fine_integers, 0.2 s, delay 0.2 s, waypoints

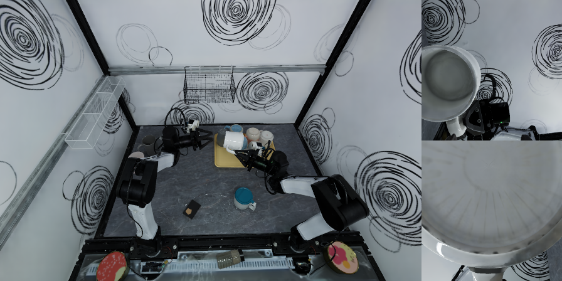R 342 -69 224, 52 86 2, -9 8 -99, 13. L 405 57 270, 16 -98 7, -10 6 99, 44. Camera -131 69 875, 65 -2 -76, -3 -100 0
34158,-6876,22365,-14722,5053,-3344,1342,40457,5691,27027,15004,530,2062,4408

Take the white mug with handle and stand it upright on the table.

33820,-7088,24383,-14249,4470,-3854,0,40540,5808,27251,14964,393,2343,4448
